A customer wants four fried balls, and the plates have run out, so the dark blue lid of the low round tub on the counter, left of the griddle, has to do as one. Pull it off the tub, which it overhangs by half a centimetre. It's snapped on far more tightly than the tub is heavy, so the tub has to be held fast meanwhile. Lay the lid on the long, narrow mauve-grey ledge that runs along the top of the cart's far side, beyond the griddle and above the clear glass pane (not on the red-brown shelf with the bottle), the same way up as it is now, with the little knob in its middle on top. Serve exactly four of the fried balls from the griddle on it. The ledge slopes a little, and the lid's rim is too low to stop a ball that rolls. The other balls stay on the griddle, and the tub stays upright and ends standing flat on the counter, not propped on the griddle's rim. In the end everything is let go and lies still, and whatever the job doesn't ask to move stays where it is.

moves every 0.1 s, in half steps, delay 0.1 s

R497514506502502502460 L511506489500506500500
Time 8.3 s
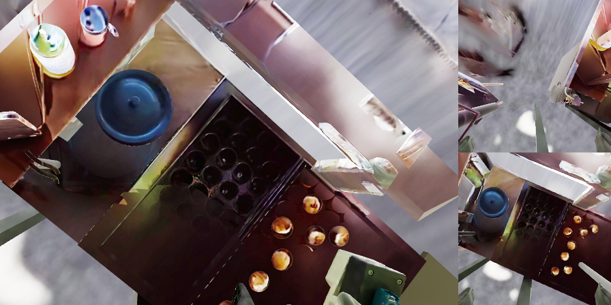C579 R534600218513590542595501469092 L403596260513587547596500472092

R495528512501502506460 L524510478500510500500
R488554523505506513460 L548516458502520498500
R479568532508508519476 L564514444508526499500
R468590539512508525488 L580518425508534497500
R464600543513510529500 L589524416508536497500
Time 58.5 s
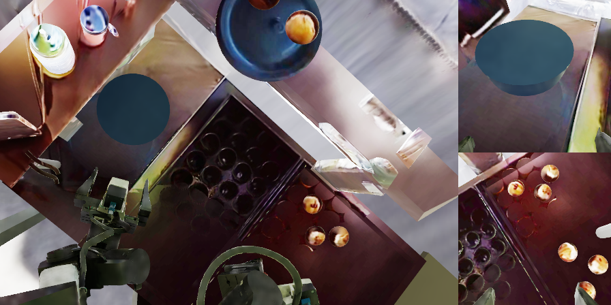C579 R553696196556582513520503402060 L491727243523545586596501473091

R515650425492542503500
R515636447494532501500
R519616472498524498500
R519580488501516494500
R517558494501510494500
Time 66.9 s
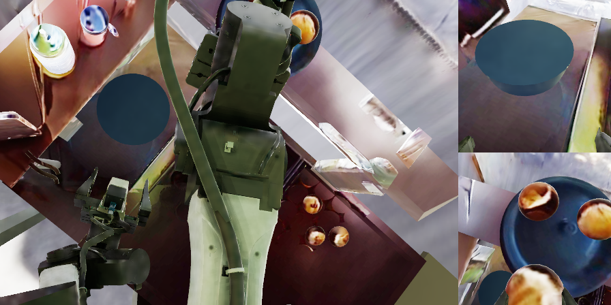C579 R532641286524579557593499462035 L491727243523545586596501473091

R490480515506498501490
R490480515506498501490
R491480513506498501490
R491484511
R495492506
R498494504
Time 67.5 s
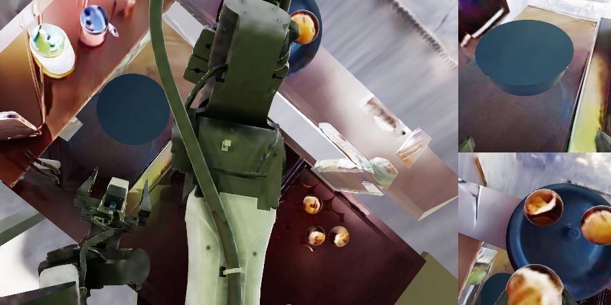C579 R531639288524577559593500463035 L491727243523545586596501473091

hold
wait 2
R508518521
R514534542
R518554546
R518564540
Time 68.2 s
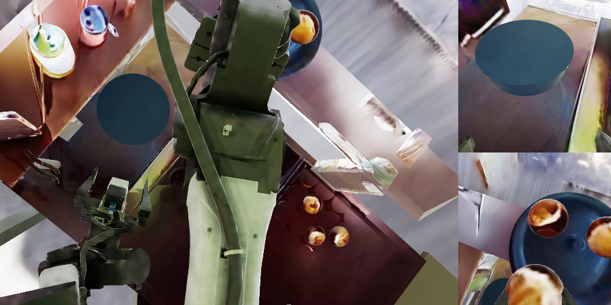C579 R531643294523578559593500463035 L491727243523545586596501473091

R518550526
R514534517
R513516511
R512510505
R510508503
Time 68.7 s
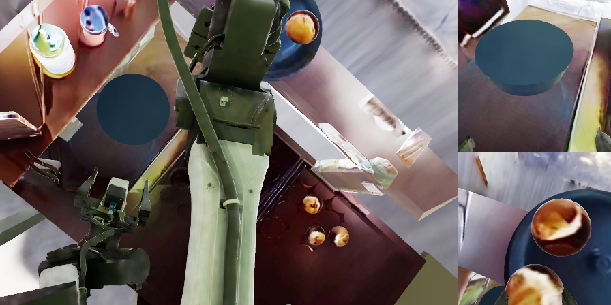C579 R532651297522578559593500464035 L491727243523545586596501473091

R510506501
R510508499
R510506499
R510508499
R510508497
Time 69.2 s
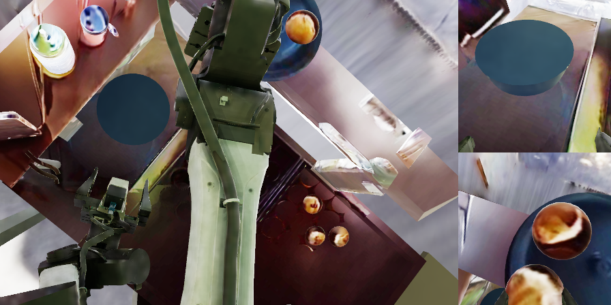C579 R532651298523577560593501464035 L491727243523545586596501473091

R508508497
R506508497
R504506496
R500504496
R500504496
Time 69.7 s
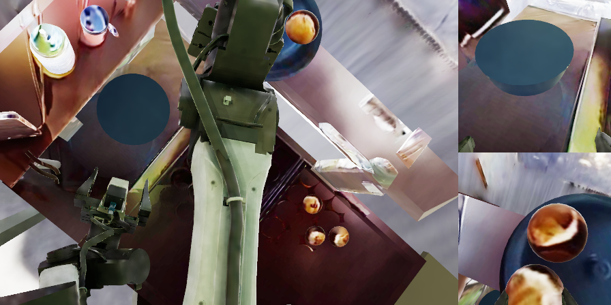C579 R533651298523577559593500463035 L491727243523545586596501473091

R500504496
R500504496
R500504496
R498504496
R498504498
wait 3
R500500500500500500525
R500500500500500500525
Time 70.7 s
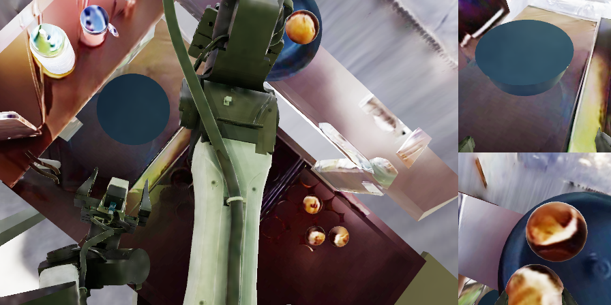C579 R533652298523577559593500463044 L491727243523545586596501473091

R500498500500500500515
R500498500
R500490500
R500484500
R497466492
R493448485
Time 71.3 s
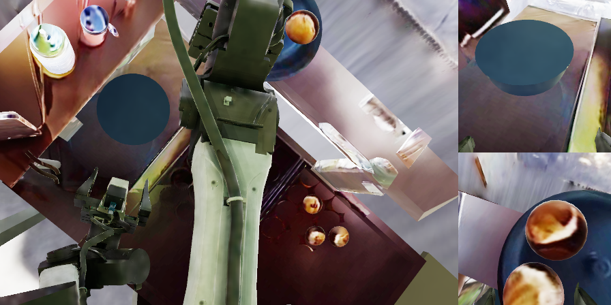C579 R533652297523578558593500464059 L491727243523545586596501473091

R486426458
R479408432506500499500
R497416385508504499500
R522438355510506499500
R551476346508512499500
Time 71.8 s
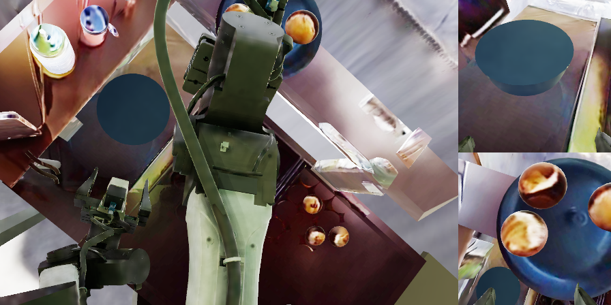C579 R532645279523579556593500463059 L491727243523545586596501473091

R575504349504518500500
R582528359502520500500
R583538367502520500500
R582548379502522500500
R581554387502524502500
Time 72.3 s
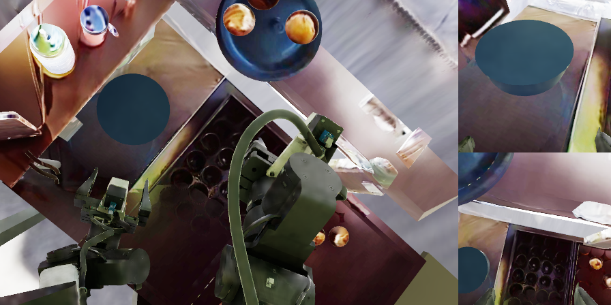C579 R551655247533580550584500446059 L491727243523545586596501473091

R581564395500526502500
R580570401500526502500
R579582409500528502500
R575604411495528506500
R569624414493526507500
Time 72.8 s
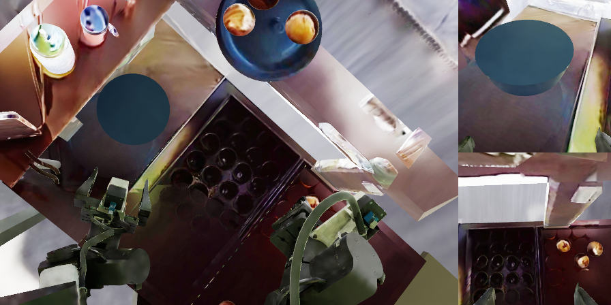C579 R570672225543580542569501428059 L491727243523545586596501473091

R566628420493526507500
R559636429493524507500
R557644435493522507500
R547654446495520506500
R550654459498518504500
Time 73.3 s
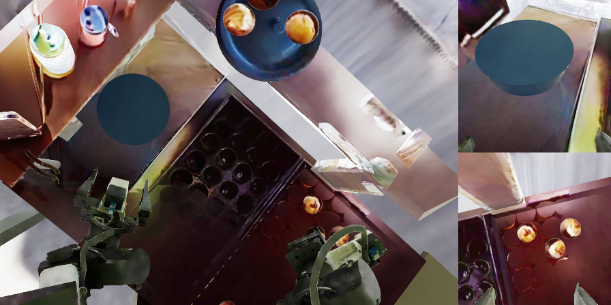C579 R583704209547584529553500415059 L491727243523545586596501473091

R546630480500512500500
R537612490500508498500
R528578501502504496500
R522556506
R519530508
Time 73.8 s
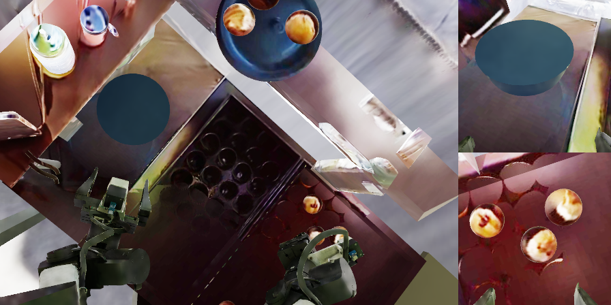C579 R586729204546585525548500412059 L491727243523545586596501473091

R521514510
R521502510
R521498510
R519496510
R519496508
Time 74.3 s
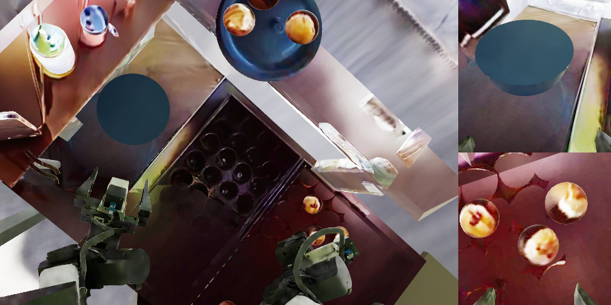C579 R587731204547585525548500412059 L491727243523545586596501473091

R517496508
R517496508
R513498507
R508500505
hold
hold
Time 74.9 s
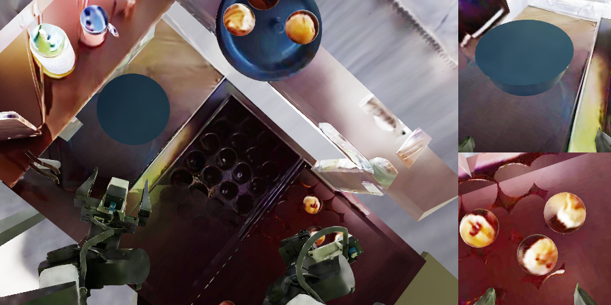C579 R589730205548584526548500412059 L491727243523545586596501473091

hold
R513520507500500500506
R525540512500500500506
R527550513
R521552510
R511538507
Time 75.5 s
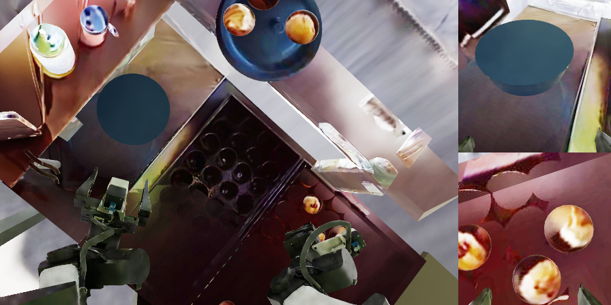C579 R594737208550583527548500412065 L491727243523545586596501473091

R506526505
R500514502
R496508500
R492506497
R492506497
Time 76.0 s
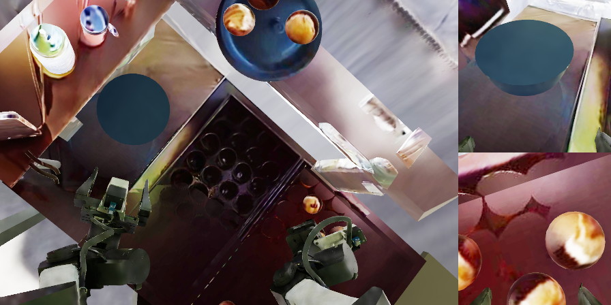C579 R596740209550582527548500412065 L491727243523545586596501473091

R492506497
R492506497
R494504497
R496502500
hold
hold
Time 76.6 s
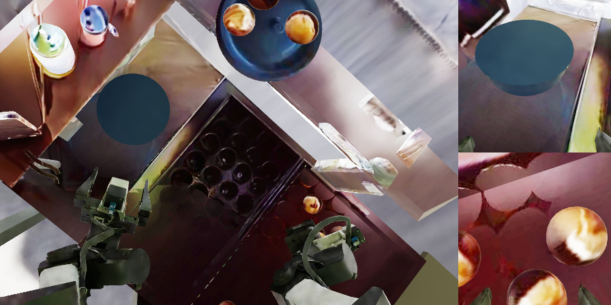C579 R595741208549583526548500412065 L491727243523545586596501473091

R498500500500500500462
R500500500500500500462
R498500500500500500482
R498500500500500500492
R498500500500500500492
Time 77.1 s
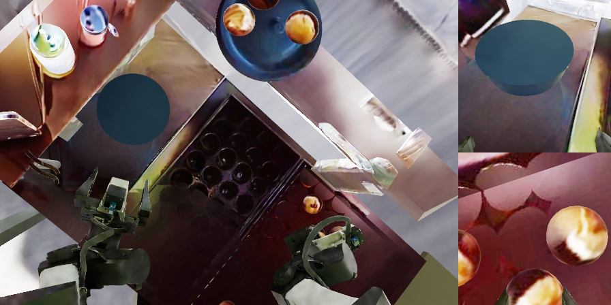C579 R595741208548584526548500412035 L491727243523545586596501473091

R498500500500500500492
R500492500
R500482500
R498454502
R497424506
R498378516503494494490
R505344527507492491490
R490324537507486489490
R474318544507480489490
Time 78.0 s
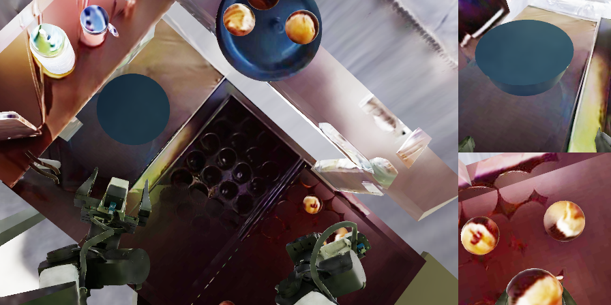C579 R590722207545585526550500413035 L491727243523545586596501473091

R455322550509474489490
R449328553509470489490
R442338561509468491490
R435344564509466491490
R431350570511464489490
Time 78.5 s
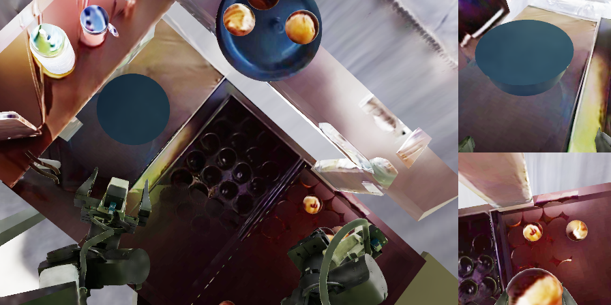C579 R579690217541584536565501424035 L491727243523545586596501473091

R429354573511464489490
R424362579509464491490
R427364587511466491490
R437356606515468487490
R439352615517468486490
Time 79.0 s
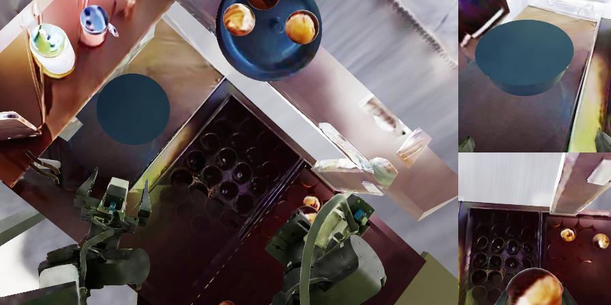C579 R561667231531584545582501443035 L491727243523545586596501473091

R436360622517472488490
R436368624515476489490
R440378637515482491490
R446392643513486491490
R461430631509494495490
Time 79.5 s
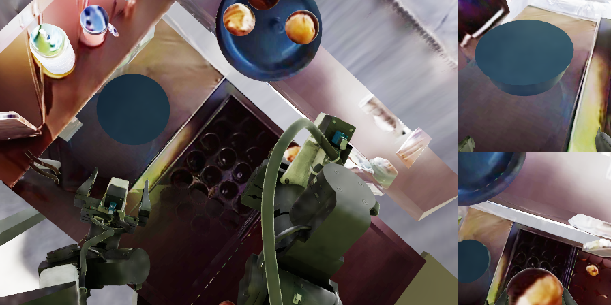C579 R546644258522579557593501463035 L491727243523545586596501473091

R475454614506500497490
R494470586504504496490
R502476566504506496490
R506478543504506496490
R505478531506506497490
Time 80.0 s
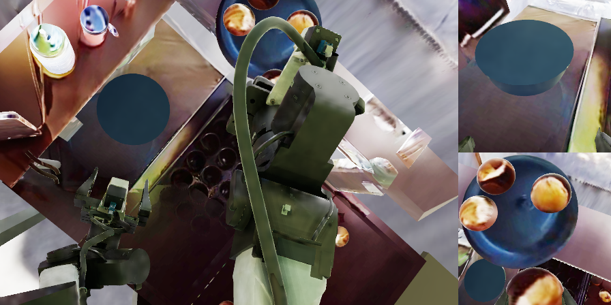C579 R543641275521579558594500466035 L491727243523545586596501473091

R502478518506506497490
R501478512504504496490
R501478512504504496490
R501478510504504496490
R501480510504504496490
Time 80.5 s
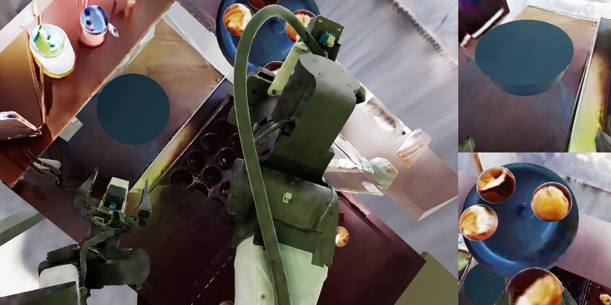C579 R543641276521579558594500465034 L491727243523545586596501473091

R501482510504504496490
R499484508
R502490504
R502494502
R502496500
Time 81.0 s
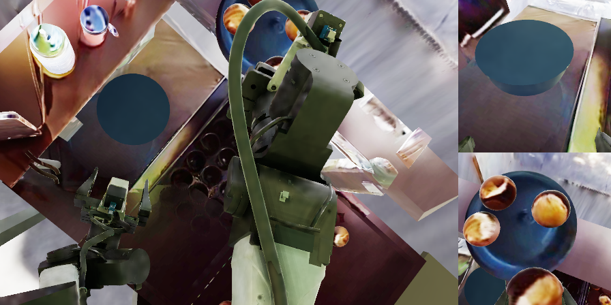C579 R543639278523578559593499463034 L491727243523545586596501473091

hold
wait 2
R508514519
R516528538
R520548544
R518560540
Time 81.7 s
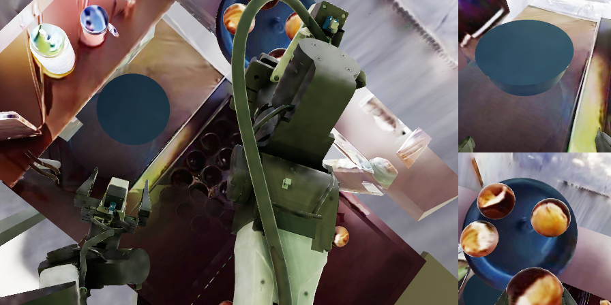C579 R545642282524577559593499463034 L491727243523545586596501473091

R516550526
R512536517
R509520511
R507514507
R506512503
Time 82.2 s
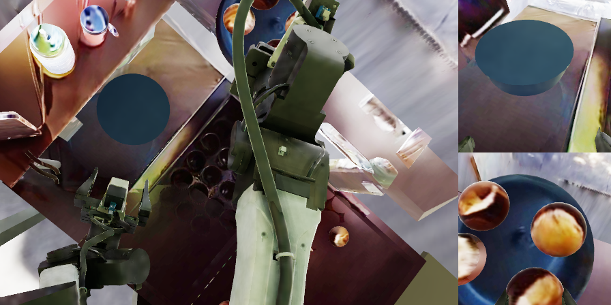C579 R546649286524577559593499463034 L491727243523545586596501473091

R506512501
R506512499
R506512499
R502512498
R500510496
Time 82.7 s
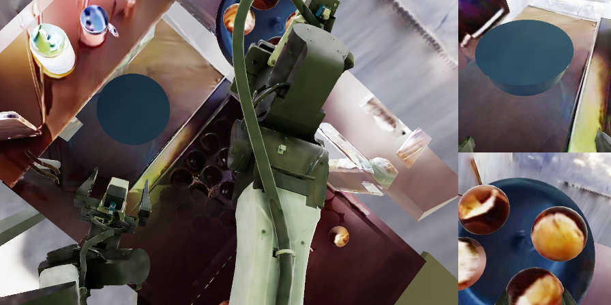C579 R546649287524577559593500463034 L491727243523545586596501473091

R500510496
R500508496
R500508496
R501508494
R501508494
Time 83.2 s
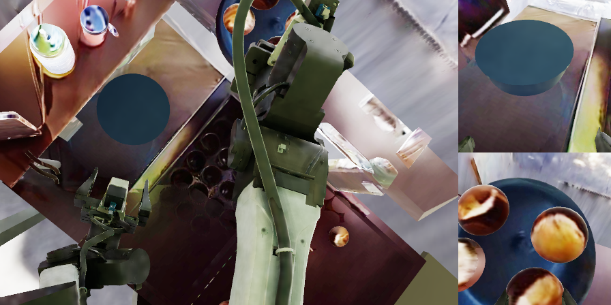C579 R546649287524577559593499463034 L491727243523545586596501473091

R498506496
R498504498
hold
hold
R498502498500500502525
R500502498500500502525
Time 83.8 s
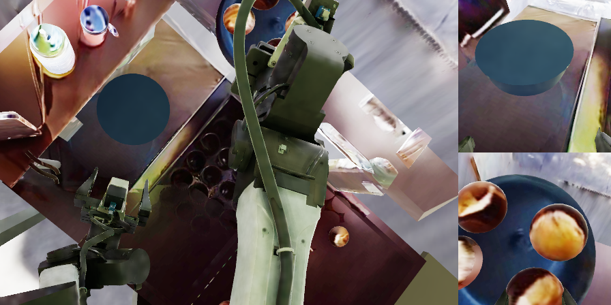C579 R546650286524577559593499463043 L491727243523545586596501473091

R500500500500500500515
R500496500
R500490500
R500484500
R498468496
R499454494
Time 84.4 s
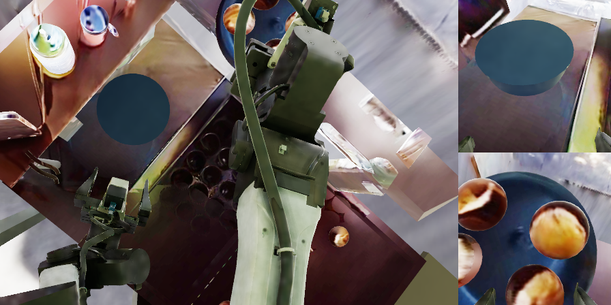C579 R546651285523579557593500464058 L491727243523545586596501473091

R495420485
R492386479508500497500
R487366471513500495500
R487354473519500494500
R488372477521500494500
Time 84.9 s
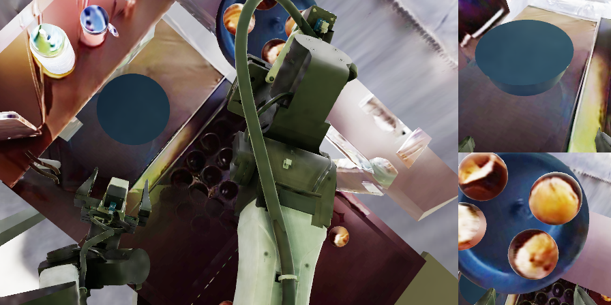C579 R543643278522582554593499464058 L491727243523545586596501473091

R488404479517500496500
R488438481508500497500
R488462481
R491470487
R493468491
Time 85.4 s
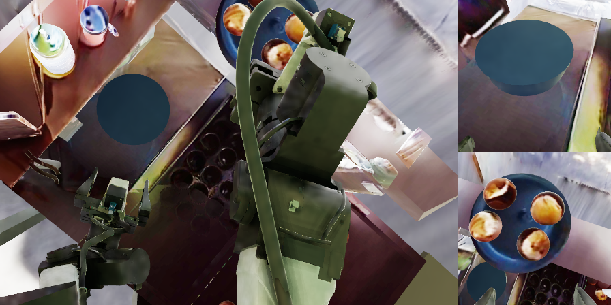C579 R543635276523579557593499464058 L491727243523545586596501473091

R493464491506502499500
R493464493506500499500
R495464493506500499500
R496466496506500499500
R496478498
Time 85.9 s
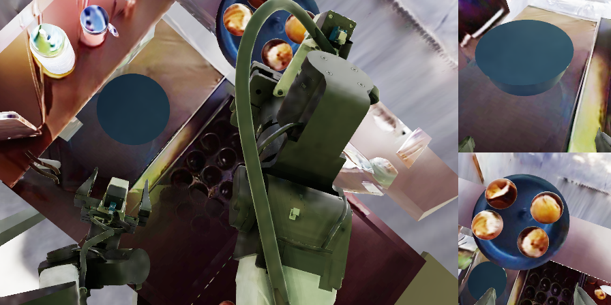C579 R542631275523578558593499464058 L491727243523545586596501473091

R498492500
hold
hold
hold
hold
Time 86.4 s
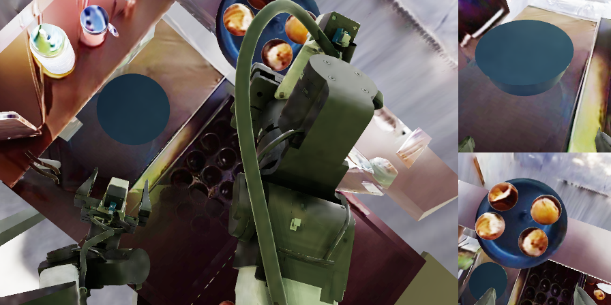C579 R542630274523578559593500464058 L491727243523545586596501473091

hold
hold
hold
hold
hold
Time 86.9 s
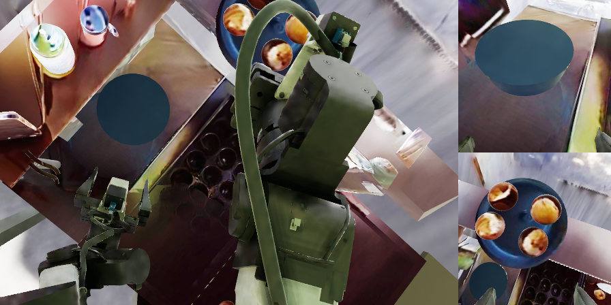C579 R542630274523578559593500464058 L491727243523545586596501473091

hold
hold
hold
hold
hold
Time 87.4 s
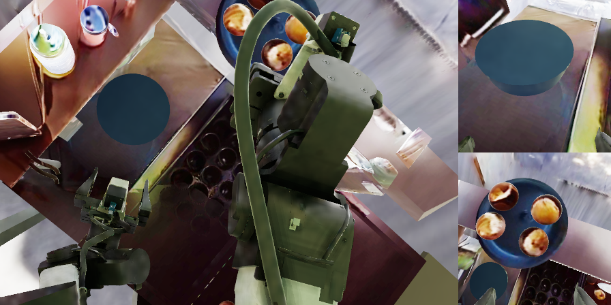C579 R542630274523578559593500464058 L491727243523545586596501473091

done
